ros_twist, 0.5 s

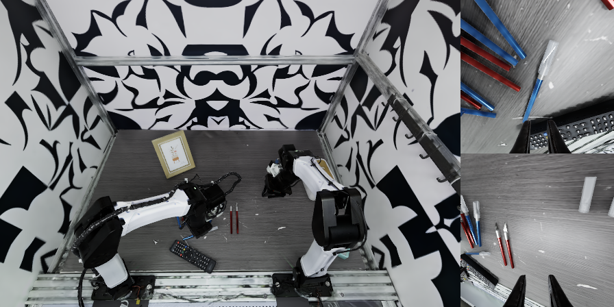R 300 -207 98, -3 41 -91, -3 -91 -41, 22. L 173 61 64, -2 5 -100, -81 -58 -1, 20. Camera -121 -45 885, 63 -2 -78, -2 -100 1

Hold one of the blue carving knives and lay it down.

right_twist: {linear: {x: -0.028, y: 0.015, z: 0.019}, angular: {x: 0.20, y: 0.00, z: 0.01}}
right_gripper: {position: 0.023}
left_twist: {linear: {x: -0.013, y: 0.040, z: -0.035}, angular: {x: -0.01, y: 0.00, z: -0.31}}
left_gripper: {position: 0.021}
